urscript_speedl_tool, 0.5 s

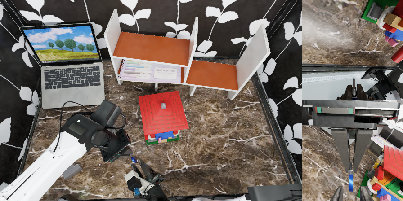R -43 657 118, -52 14 84, 76 -39 53, 26. L -74 653 157, 48 88 -7, 77 -37 52, 9. Camera 818, 0 87 49, 100 -1 0

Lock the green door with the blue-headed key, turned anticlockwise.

speedl(in_tool([0.000, 0.001, 0.008, 0.00, 0.00, 0.00]), a=5) # right
rq_move(190) # right
speedl(in_tool([0.000, 0.000, 0.000, 0.00, 0.00, 0.00]), a=5) # left
rq_move(255) # left
